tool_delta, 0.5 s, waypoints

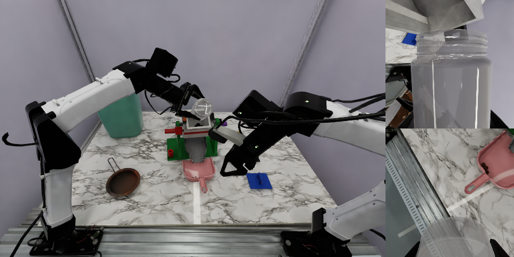R 110 401 308, -49 87 3, 50 26 83, 62. L 31 317 487, 84 53 5, 37 -65 66, 62. Camera 636, 1 64 77, 100 -1 0

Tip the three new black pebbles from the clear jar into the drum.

R500500500500500500489 L498495501497504507475
